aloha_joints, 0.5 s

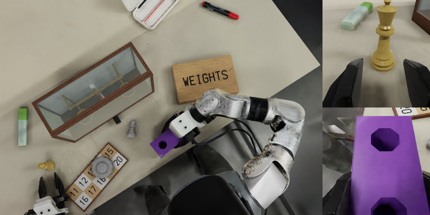R joints -34 -60 35 -25 35 23 54, 195 -36 75, -10 80 -59, 99 10 -2, 50. L joints -5 33 32 29 -22 -9 -52, 292 323 32, 95 -24 -18, -24 -97 0, 36. Camera 151 26 952, 15 -10 -98, -54 -84 0
[-0.087, 0.573, 0.556, 0.512, -0.379, -0.164, -0.916, 0.44, -0.585, -1.047, 0.618, -0.429, 0.603, 0.406, 0.949, 0.61]

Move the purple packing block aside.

[0.309, 0.626, 0.666, -0.012, -0.499, 0.028, -0.940, 0.49, -0.380, -1.391, 0.294, -0.555, 0.888, 0.463, 0.884, 0.54]
